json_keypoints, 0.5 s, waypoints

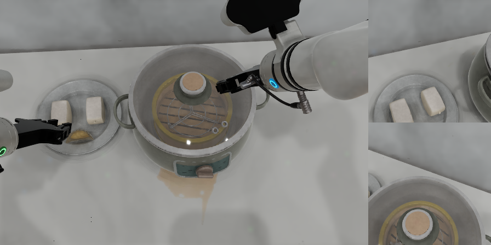R 451 -102 244, 49 15 -86, 32 -95 1, 62. L 433 221 173, 48 -34 -81, -42 -90 12, 21. Camera 112 37 796, 44 -5 -90, -12 -99 0
{"right": {"points": [391.9, -120.1, 347.2, 437.7, -62.9, 243.7, 463.9, -140.6, 244.8]}, "left": {"points": [375.3, 262.1, 269.3, 424.8, 203.0, 175.1, 442.1, 239.9, 170.0]}}

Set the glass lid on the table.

{"right": {"points": [396.2, -64.0, 368.7, 412.2, -13.4, 253.5, 443.4, -89.2, 253.7]}, "left": {"points": [394.5, 211.3, 298.2, 418.8, 181.0, 182.9, 432.4, 218.6, 182.8]}}
